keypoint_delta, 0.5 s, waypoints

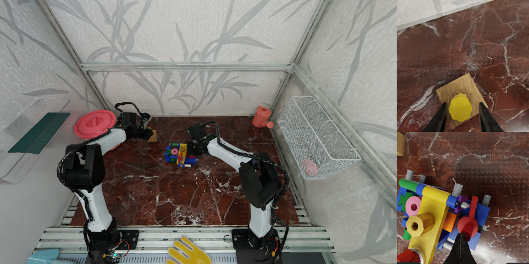R -32 703 445, -32 87 38, 94 26 20, 0. L -301 716 584, 26 75 60, 93 -2 -38, 35. Camera 797, 0 77 64, 100 0 0

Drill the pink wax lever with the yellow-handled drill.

R502521495509510483510509482 L500492507497494510505493506
